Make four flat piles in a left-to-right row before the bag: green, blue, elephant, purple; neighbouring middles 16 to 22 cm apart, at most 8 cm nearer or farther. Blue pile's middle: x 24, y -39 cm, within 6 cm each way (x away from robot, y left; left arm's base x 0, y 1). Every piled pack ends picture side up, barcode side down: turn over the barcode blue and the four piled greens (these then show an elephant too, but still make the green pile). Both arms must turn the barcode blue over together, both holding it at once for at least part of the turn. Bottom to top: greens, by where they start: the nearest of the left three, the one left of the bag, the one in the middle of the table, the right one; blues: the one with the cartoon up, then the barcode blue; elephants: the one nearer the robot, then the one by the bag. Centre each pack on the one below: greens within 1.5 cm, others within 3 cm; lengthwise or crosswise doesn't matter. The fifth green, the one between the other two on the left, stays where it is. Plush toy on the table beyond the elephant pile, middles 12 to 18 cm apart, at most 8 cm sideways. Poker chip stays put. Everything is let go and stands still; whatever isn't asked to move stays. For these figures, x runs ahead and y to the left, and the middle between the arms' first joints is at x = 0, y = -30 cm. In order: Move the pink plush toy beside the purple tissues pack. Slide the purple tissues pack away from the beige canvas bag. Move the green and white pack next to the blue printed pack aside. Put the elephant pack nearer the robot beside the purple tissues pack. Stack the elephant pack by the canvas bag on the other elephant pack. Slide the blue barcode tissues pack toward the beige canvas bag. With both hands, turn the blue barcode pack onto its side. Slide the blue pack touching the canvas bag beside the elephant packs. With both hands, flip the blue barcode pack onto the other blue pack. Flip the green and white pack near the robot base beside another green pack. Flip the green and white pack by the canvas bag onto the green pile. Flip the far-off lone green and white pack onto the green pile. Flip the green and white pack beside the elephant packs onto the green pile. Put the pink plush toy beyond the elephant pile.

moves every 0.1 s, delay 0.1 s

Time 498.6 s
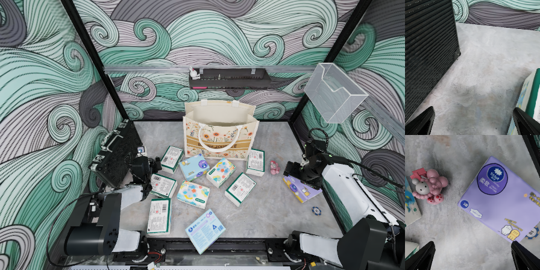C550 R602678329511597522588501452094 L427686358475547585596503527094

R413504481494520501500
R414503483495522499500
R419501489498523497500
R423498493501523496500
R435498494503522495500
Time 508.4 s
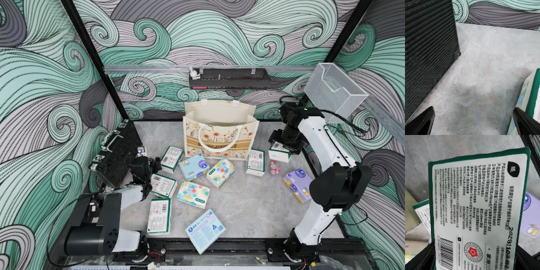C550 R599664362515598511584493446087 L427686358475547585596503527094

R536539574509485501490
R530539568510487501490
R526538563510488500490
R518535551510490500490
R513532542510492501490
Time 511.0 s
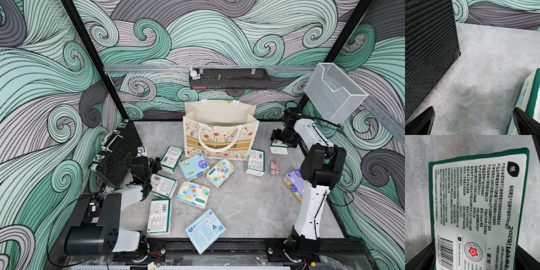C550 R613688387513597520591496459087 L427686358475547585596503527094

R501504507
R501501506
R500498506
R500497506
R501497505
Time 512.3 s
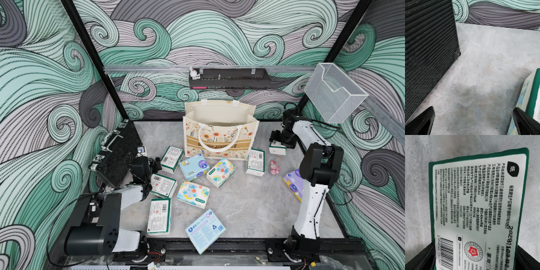C550 R613693390513597523591498459087 L427686358475547585596503527094

R499525500
R499525497
R499525495496499501490
R499525495496499501514
R499525494495499501508
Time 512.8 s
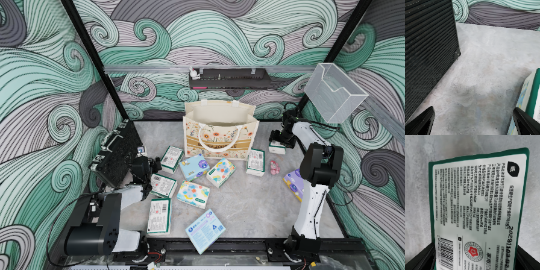C550 R614694392513596526591499459087 L427686358475547585596503527094

R498525493495500501508
R498524492494500501500
R498523491494500501500
R499523491494500501500
R499523491494500501500
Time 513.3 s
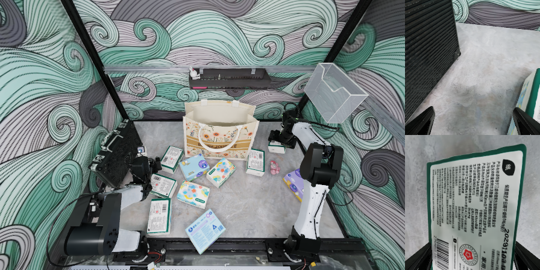C550 R614695392513595528591500459094 L427686358475547585596503527094

R499522490494500501500
R499522490493500501500
R499522490493500501500
R498513487493500501500
R497503485493500501500
R495485481493500501500
R494467477494500500500
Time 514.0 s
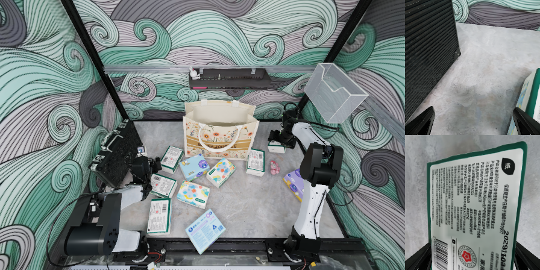C550 R613695392512595527591500459094 L427686358475547585596503527094

R494460476494500500500
R494455479
R491455479500497499500
R488456479503495499500
R482456469503490499500
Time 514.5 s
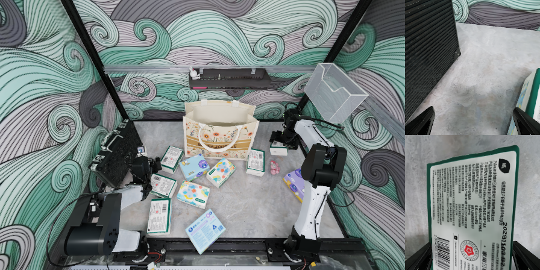C550 R612687384511598519592497460094 L427686358475547585596503527094

R476461459502487499500
R468465450500482500500
R462466447500479500500
R454466445500476500500
R449467441500474501500
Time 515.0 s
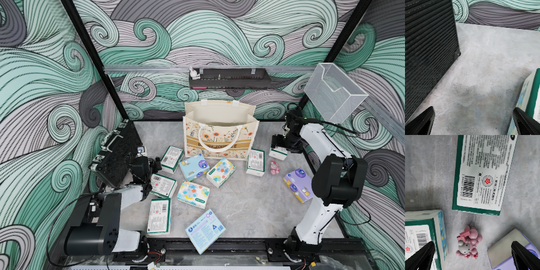C550 R602675365509597521598496479094 L427686358475547585596503527094

R443470436499471501500
R440473433498469501500
R435477433497467500500
R432481434496467500500
R429488438495467500500
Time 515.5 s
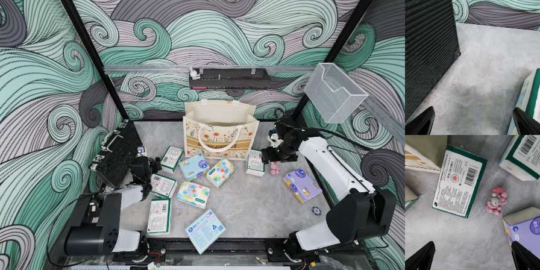C550 R577665342501597522598495520094 L427686358475547585596503527094

R428493441495467500500
R427499447495468499500
R426502452495469499500
R426506460495470499500
R425509469496472499500
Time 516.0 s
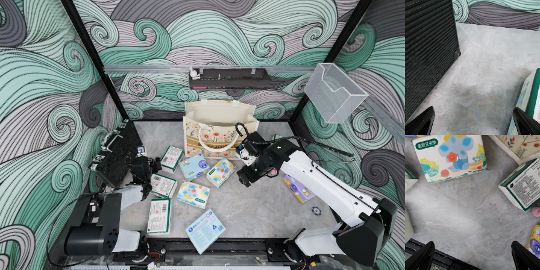C550 R545665322494599516578495563094 L427686358475547585596503527094

R425511479497474500500
R425512484498475501500
R428512491499476502500
R431512494499477502500
R437513498499479502500
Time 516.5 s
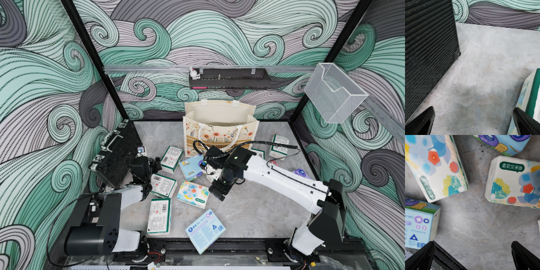C550 R515673316493599509552496585094 L427686358475547585596503527094

R443513500499480502500
R453514501499483502500
R461514500499485501500
R471518498498489501500
R478522497499492501500
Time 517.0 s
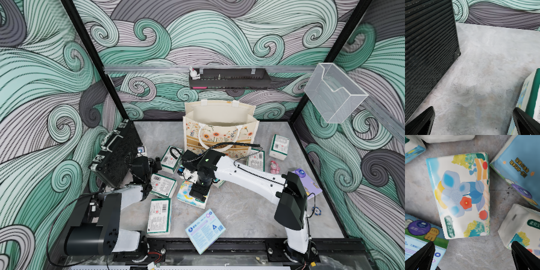C550 R497681318491599507535496594094 L427686358475547585596503527094

R486519496499494502500
R490516496499496502500
R494510496498497501500
R496507495
R497505494
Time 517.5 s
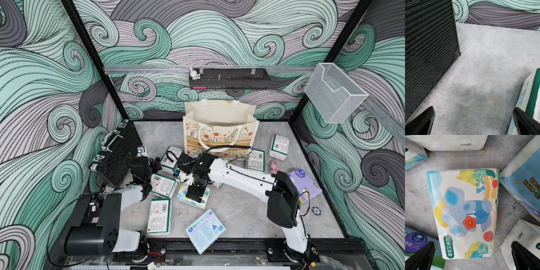C550 R494686318490599507531497595094 L427686358475547585596503527094

R498504494
R498503494
R498503494
R498503494
R498503494
R498503494
R498503494
R498503494
R499503495
R499501495
R499500497
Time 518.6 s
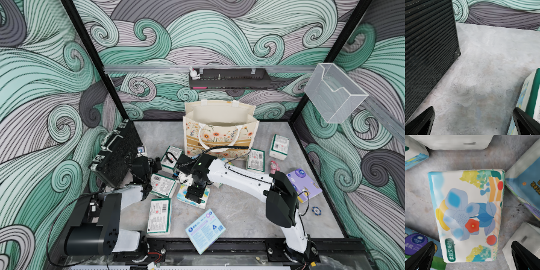C550 R494687317490599505530498595094 L427686358475547585596503527094

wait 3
R501501498
R501502497
R503505496
R504508494500499500500
R504508495
R502504497
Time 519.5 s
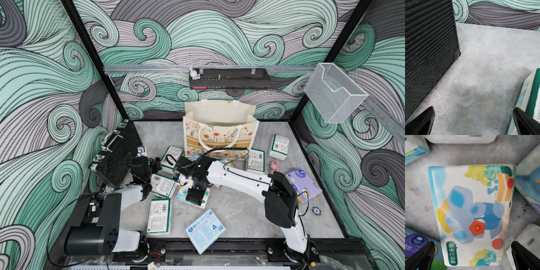C550 R495691315492600504529499596094 L427686358475547585596503527094

R498505499
R497509500502500503500
R496515501
R496519501
R495518501
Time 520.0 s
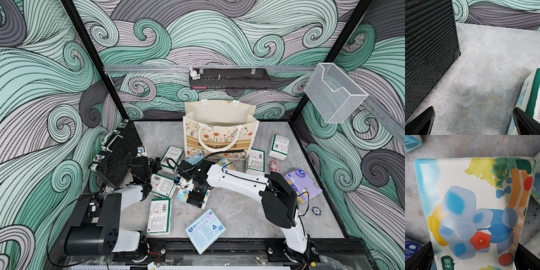C550 R494696315491599504529499596094 L427686358475547585596503527094

R496517501
R497512501500500500460
R499507500500500500460
R500504500500500500460
R500504500500500500460
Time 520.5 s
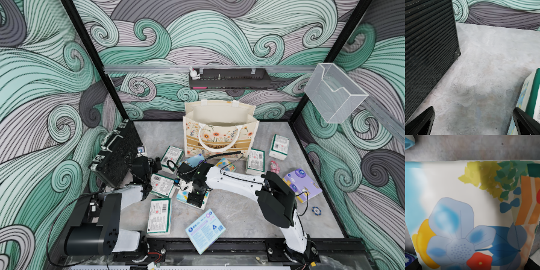C550 R493699315490599505529498596080 L427686358475547585596503527094

R500504500500500500460
R500504500
R500504500
R500504500
R501504500
R501501500
R500498499
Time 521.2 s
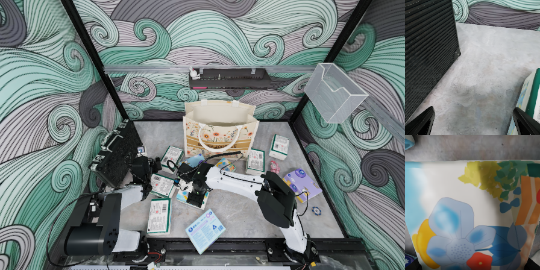C550 R493700315489599505529498596080 L427686358475547585596503527094

R499482498
R498466497
R495444495
R493426495
R496423494
R502429492
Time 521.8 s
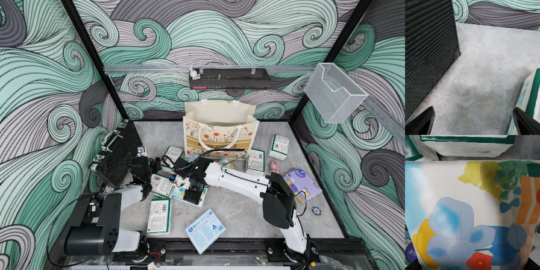C550 R488682315486599507527498596081 L427686358475547585596503527094

R515453491498504495490
R524473491497507493490
R541488493496513493490
R550490498498519496490
R567487503500527499490
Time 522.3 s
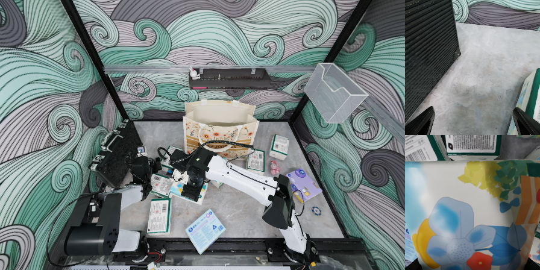C550 R495676311494600502532500595081 L427686358475547585596503527094

R573475510504533504490
R581470516508539507490
R586473516509542507490
R591480515508544505490
R594485515507546503490
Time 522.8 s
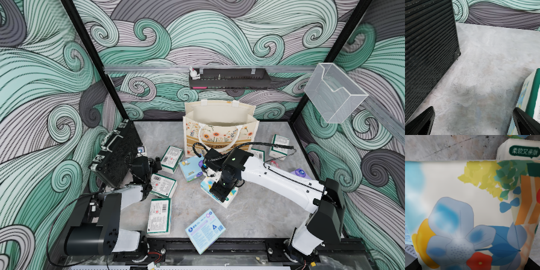C550 R530674313496600504570500572081 L427686358475547585596503527094

R594488514506545502490
R593489513506544501490
R585490509506539501490
R578491507505535500490
R563501504505528499490
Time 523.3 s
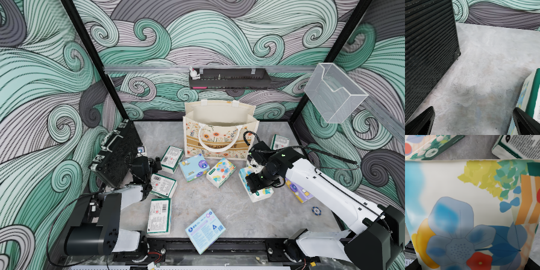C550 R566673318498600508597500523081 L427686358475547585596503527094

R552511502504522499490
R534530500504514498490
R521541502505509499490
R509532506506504499490
R505518512508503500490
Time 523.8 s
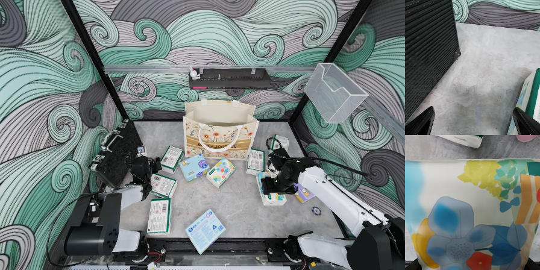C550 R580688314501600504600498504080 L427686358475547585596503527094

R503501516509502500490
R503497513508502500490
R504494508505502499490
R505495503504502499490
R505494502503502499490
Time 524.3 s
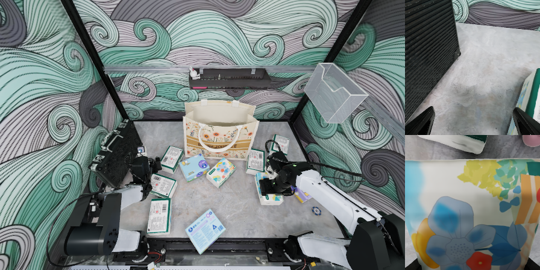C550 R579690318500600509600500504080 L427686358475547585596503527094

R506494502503502498490
R506494502503502498490
R506494502503502498490
R506494502503502498490
R506494501503502498490
R506494501502502498490
R505494501502502499490
R505494501502502499490
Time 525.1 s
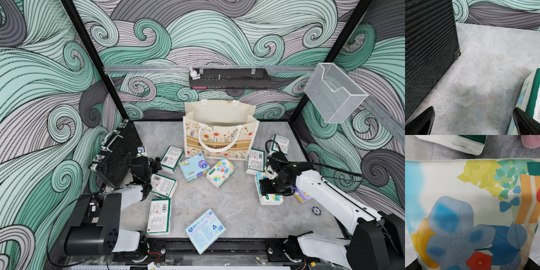C550 R579690318501600510600499504080 L427686358475547585596503527094

R505494501502502499490
R504494501502502499490
R504494501
R504494501502502499490
R504494501
R504494501
R504494501
R504494501
R504494501
R503494501
R501495501
R501497501
R500497501
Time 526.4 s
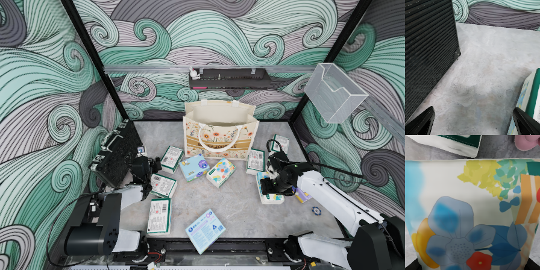C550 R580690318501599511600498503080 L427686358475547585596503527094

R500497501
R500500501
R500503501
R500509501
R500515500
R500519501
R500520502
R500520503
R499519504
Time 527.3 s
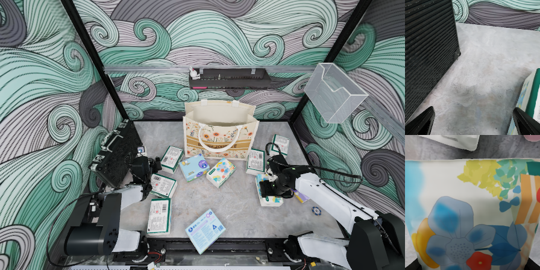C550 R581696317501599511600498503080 L427686358475547585596503527094

R499514504
R499510504
R499506504501500500515
R500504502501500500515
R500504501500500500513
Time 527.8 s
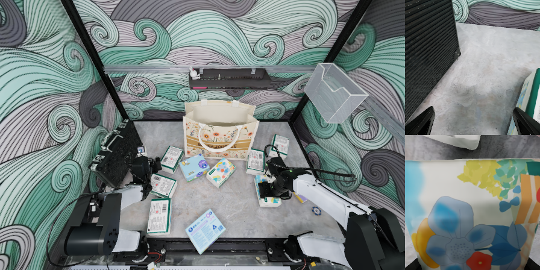C550 R580698319501599512600499503093 L427686358475547585596503527094

R500504499
R500504498
R501504498
R501504498
R501504498
R500504498
R500504498
R500494496
R500484495
R500465493
R500447494
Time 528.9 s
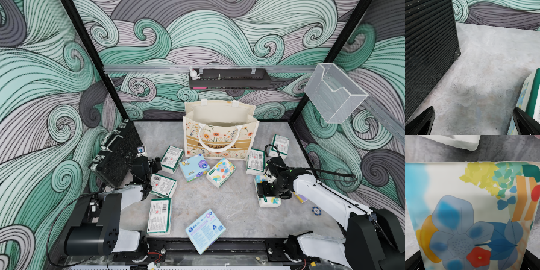C550 R581696318501599512600498503094 L427686358475547585596503527094

R497449496502500499500
R495463493500500498500
R481482498504499494473
R466490508509498492473
R445490525521498491485
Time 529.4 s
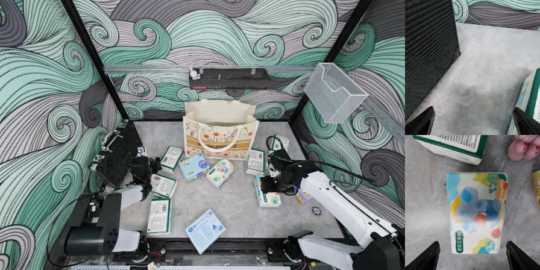C550 R575682318504598518600494507068 L427686358475547585596503527094

R433487542531500492500
R422485555539503497500
R417481562545505503500
R419478563545507510500
R421475561544507515500
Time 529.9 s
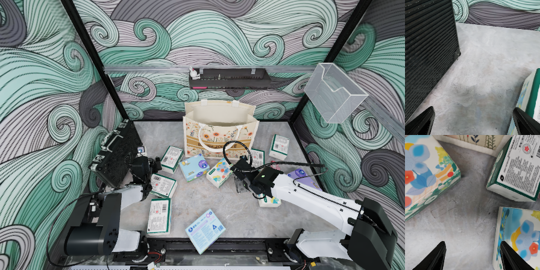C550 R546683330508585553598483513068 L427686358475547585596503527094

R434478553538506517500
R444482545532505517500
R463488531523505513500
R477494520515504510500
R488495511510503507500
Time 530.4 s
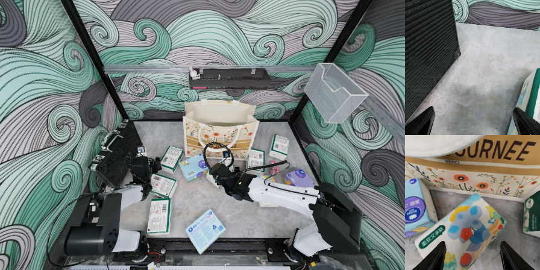C550 R528681344500565576600493506068 L427686358475547585596503527094

R493497507506502505500
R496499503504502502500
R497500502503502501500
R498501502503502501500
R497501501
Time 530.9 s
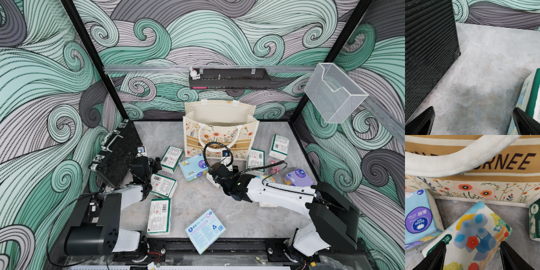C550 R527680345499562579600496505068 L427686358475547585596503527094

R497502501
R498502501
R497503500
R498503500
R498503500
R498503500
R498503500
R498503500
R498503500
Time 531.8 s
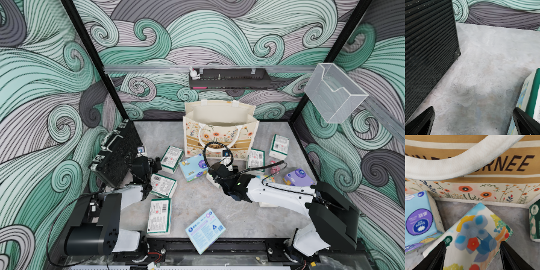C550 R526680345499561579600497504068 L427686358475547585596503527094

R498502500
hold
hold
hold
hold
